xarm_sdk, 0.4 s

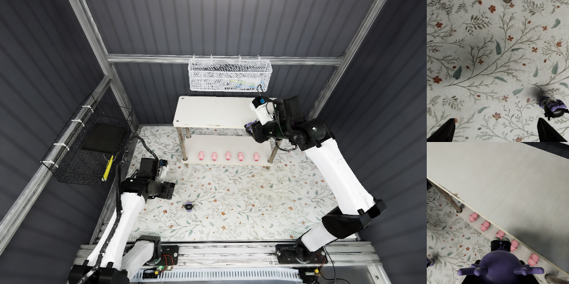R 364 -88 382, 64 46 -62, 56 -83 -3, 36. L 231 277 143, 41 -9 -91, -22 -98 0, 82. Camera -118 70 885, 64 -1 -77, -1 -100 1
right.set_servo_cartesian([364.2, -87.9, 382.2, -176.9, -51.7, 31.5])
right.set_gripper_position(325)
left.set_servo_cartesian([231.3, 276.8, 142.7, 179.9, -24.7, -12.4])
left.set_gripper_position(742)

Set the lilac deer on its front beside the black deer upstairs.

right.set_servo_cartesian([401.6, -111.3, 404.4, -179.4, -56.1, 14.0])
right.set_gripper_position(267)
left.set_servo_cartesian([231.3, 276.8, 142.7, 179.8, -24.6, -12.5])
left.set_gripper_position(743)
